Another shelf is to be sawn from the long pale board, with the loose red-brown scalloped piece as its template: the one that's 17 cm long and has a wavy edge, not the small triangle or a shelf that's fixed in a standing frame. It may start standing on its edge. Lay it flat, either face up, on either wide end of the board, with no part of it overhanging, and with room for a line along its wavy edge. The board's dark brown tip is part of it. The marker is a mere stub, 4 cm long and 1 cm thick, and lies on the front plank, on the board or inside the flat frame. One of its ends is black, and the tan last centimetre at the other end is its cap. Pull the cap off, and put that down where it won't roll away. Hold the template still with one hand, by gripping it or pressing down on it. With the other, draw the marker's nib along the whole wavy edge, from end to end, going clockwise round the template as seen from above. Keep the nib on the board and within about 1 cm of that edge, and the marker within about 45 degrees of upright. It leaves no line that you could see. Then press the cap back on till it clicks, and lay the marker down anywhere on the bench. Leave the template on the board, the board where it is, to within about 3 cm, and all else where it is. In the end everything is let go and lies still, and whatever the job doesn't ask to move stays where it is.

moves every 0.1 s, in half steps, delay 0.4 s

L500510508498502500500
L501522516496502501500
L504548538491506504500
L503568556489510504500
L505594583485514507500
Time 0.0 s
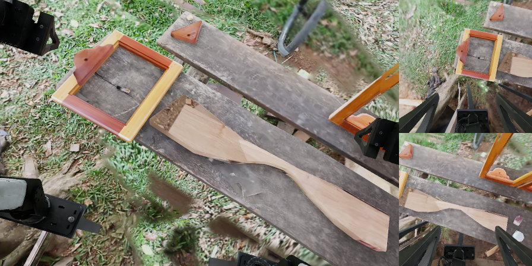C565 R608600297511586549597500477094 L438603339513588545596499473094

L504608597484518510500
L506618609484520511500
L505622613484522511500
L504616609486522511500
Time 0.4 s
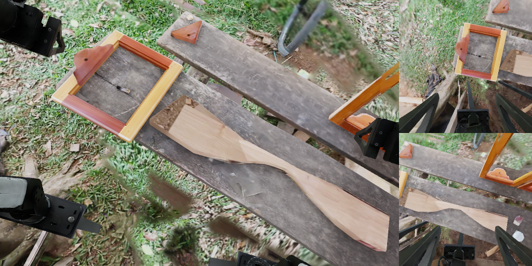C565 R608600297511586549597500477094 L439616347513593534595498470094

L505608603486522511500
L507580594494520509500
L507562584498518509500
L505530554501514506500
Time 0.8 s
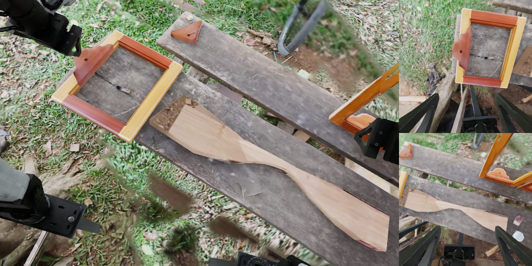C565 R608600297511586549597500477094 L439638362511598517593496463094

L503510532501510504500
L501496514503506504500
L502490510
L503496504
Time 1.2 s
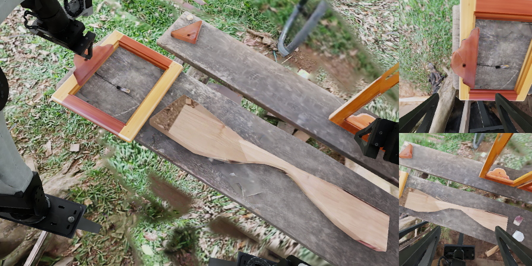C565 R608600297511586549597500477094 L440649373509599512590497457094

L503496504
L503496504
hold
hold
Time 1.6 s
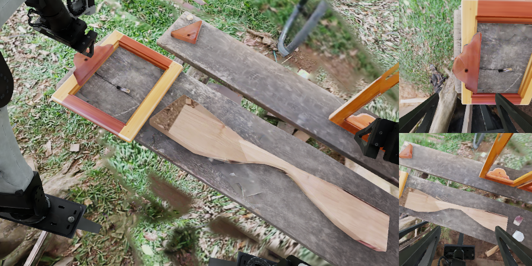C565 R608600297511586549597500477094 L440649374509599513590498456094

L499506496
L499506496
hold
hold
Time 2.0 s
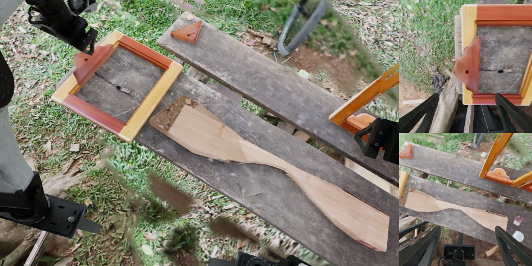C565 R608600297511586549597500477094 L440648375508598515589499455094

hold
L502510500
L503518504
L506540509
L507558515
L510572518
L508574521
L506554517
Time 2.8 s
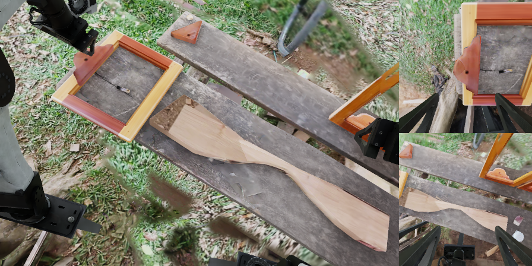C565 R608600297511586549597500477094 L440650375508599514589499454094

L503544516
L503538514504496499500
L502536510
L501536506
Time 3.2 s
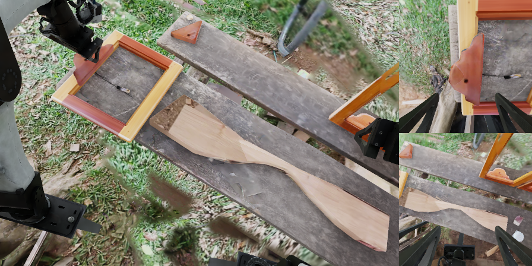C565 R608600297511586549597500477094 L442660377508599512589498454094

L500534502
L500532500
L500530500
L500530500
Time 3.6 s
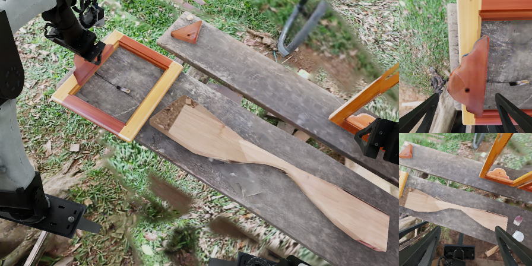C565 R608600297511586549597500477094 L442663378508599513588499453094

L500530500
L500528500
L500524498
L500518500
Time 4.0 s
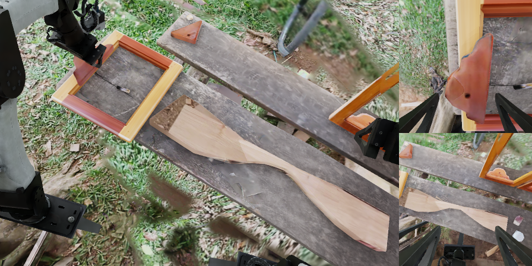C565 R608600297511586549597500477094 L442666379508599513588499453094

L500516498
L500514498
L499514496
L501512496
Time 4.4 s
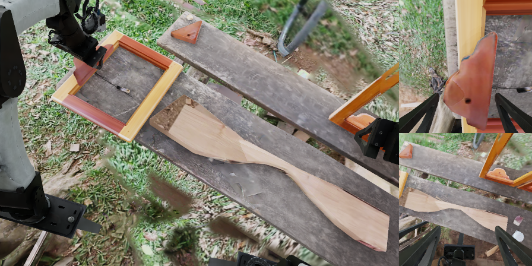C565 R608600297511586549597500477094 L442668379508599513588499453094

L500508498
hold
hold
hold
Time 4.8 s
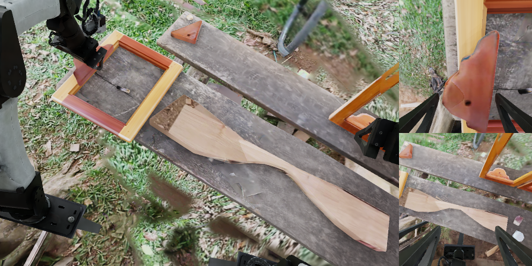C565 R608600297511586549597500477094 L442669378508599513589499454094

hold
hold
L500500498500500500466
L500500500500500500466
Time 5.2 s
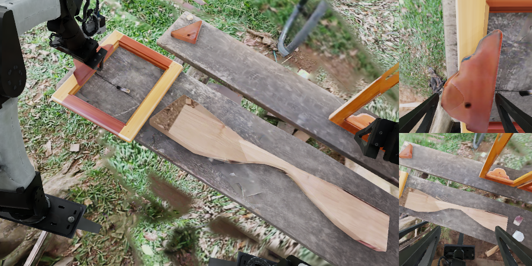C565 R608600297511586549597500477094 L442670379508599513589499455094

L500498500500500500483
L500498500500500500490
L502498500500500500490
L502498500500500500490
